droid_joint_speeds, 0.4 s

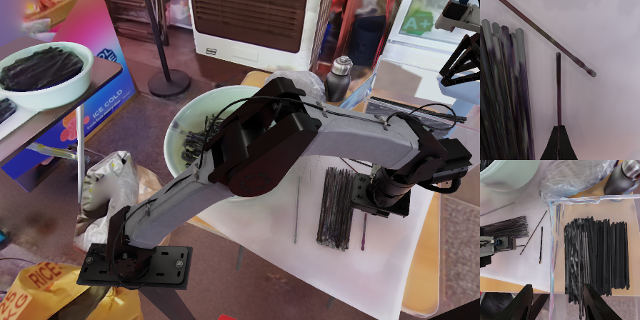R joints 17 100 97 -72 -30 -43, 333 -214 221, 8 54 -84, 90 -40 -18, 50. L joints -77 140 117 -61 -9 -59, 140 -77 14, 17 -6 -98, -29 -96 0, 3. Camera -185 172 574, 63 5 -78, 5 -100 -3

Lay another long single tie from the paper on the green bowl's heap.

[0.00, 0.00, 0.00, 0.00, 0.00, 0.00, 0.45, 0.10, -0.53, -0.32, -0.20, 0.01, 0.10, 1.00]
